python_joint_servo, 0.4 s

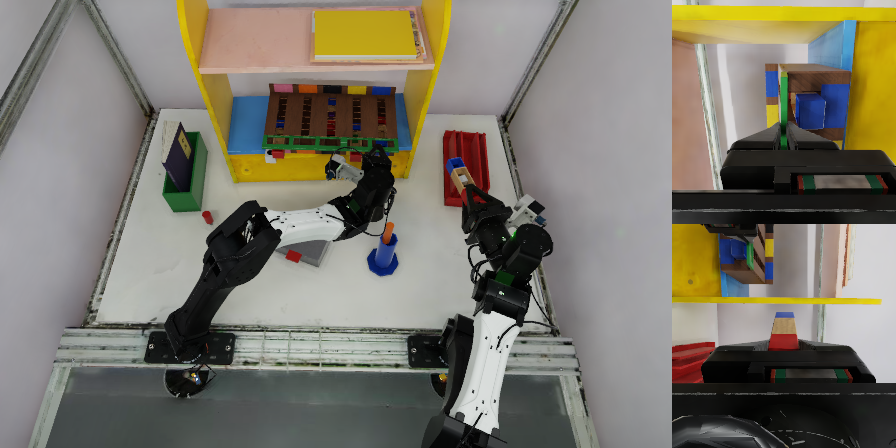R joints -22 28 30 -6 -37 87, 257 -301 294, 97 26 -5, 5 1 100, 24. L joints -56 128 92 29 -49 -96, 430 -128 220, 99 -13 -6, -6 0 -100, 5. Camera -198 -24 969, 49 -1 -87, 1 -100 1
right.servo_j([-0.382, 0.490, 0.516, -0.096, -0.653, 1.525])
right.gripper.move(0.024)
left.servo_j([-0.984, 2.230, 1.610, 0.505, -0.859, -1.674])
left.gripper.move(0.005)

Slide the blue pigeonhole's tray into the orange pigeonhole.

right.gripper.move(0.019)
left.servo_j([-0.955, 2.245, 1.833, 0.105, -0.813, -1.836])
left.gripper.move(0.000)
